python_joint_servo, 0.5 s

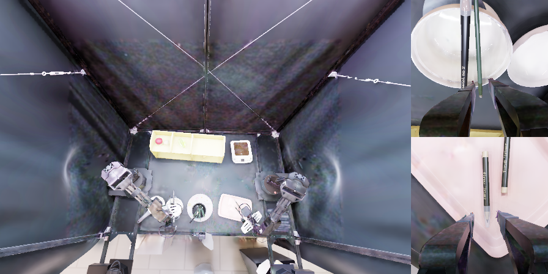R joints 62 6 38 -29 60 132, -202 -265 42, 35 28 -90, 63 -78 0, 22. L joints -38 5 25 10 72 33, -153 211 97, 26 6 -96, -24 97 0, 14. Camera -216 3 1248, 44 -1 -90, 2 -100 2
right.servo_j([1.090, 0.111, 0.661, -0.506, 1.042, 2.305])
right.gripper.move(0.022)
left.servo_j([-0.670, 0.079, 0.440, 0.175, 1.254, 0.567])
left.gripper.move(0.014)

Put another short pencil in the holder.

right.servo_j([1.086, 0.151, 0.680, -0.519, 0.995, 2.327])
right.gripper.move(0.023)
left.gripper.move(0.012)
